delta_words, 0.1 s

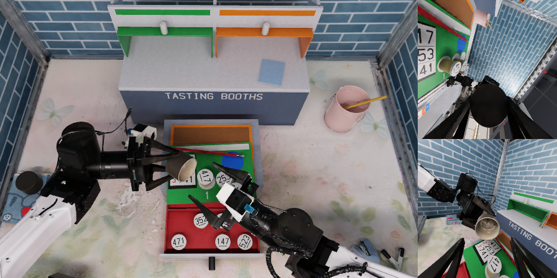R -10 603 209, -82 -8 57, 57 -21 79, 75. L -76 617 258, 99 9 7, 6 -93 35, 55. Camera 867, -1 89 45, 100 1 0

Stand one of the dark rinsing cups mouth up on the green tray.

R left 17 down 2 away 12 tipaway 0 open 1 L right 0 tipaway 0 close 6
